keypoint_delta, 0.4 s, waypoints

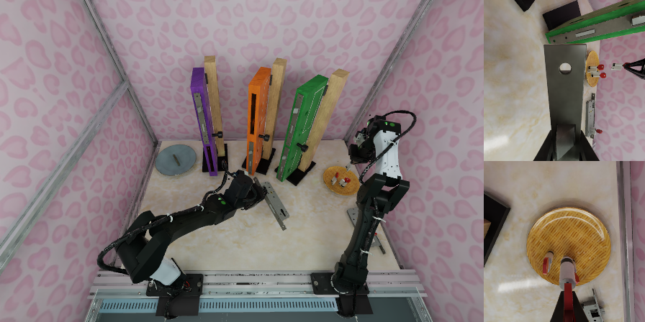R 510 722 575, -1 98 18, 98 4 -19, 6. L 86 719 411, 67 54 51, 57 -81 11, 20. Camera 883, 0 78 63, 100 0 0

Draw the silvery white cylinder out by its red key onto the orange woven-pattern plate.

R521570518520502489508499489 L500500500489516498511484502
